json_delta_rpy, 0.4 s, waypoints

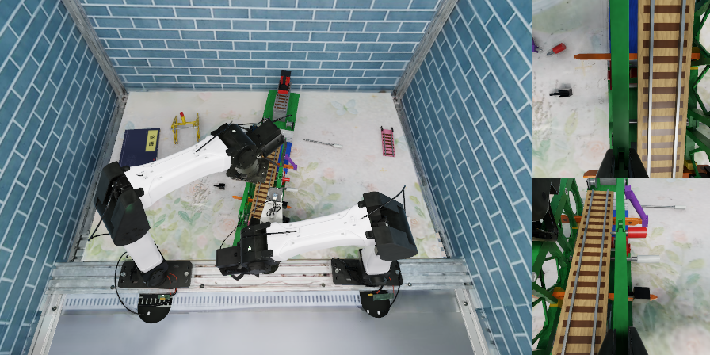R 124 -29 177, 81 -14 -57, -17 -98 0, 11. L 245 35 175, 32 -6 -95, -19 -98 0, 12. Camera -171 13 890, 49 -3 -87, -1 -100 2

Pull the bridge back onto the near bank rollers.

{"right": {"position": {"x": 0.2, "y": 1.2, "z": -8.6}, "rotation": {"roll": 0.4, "pitch": -0.4, "yaw": -0.1}, "grip": 0.00}, "left": {"position": {"x": 1.1, "y": -0.8, "z": -5.0}, "rotation": {"roll": -0.7, "pitch": -0.2, "yaw": 0.0}, "grip": 0.00}}
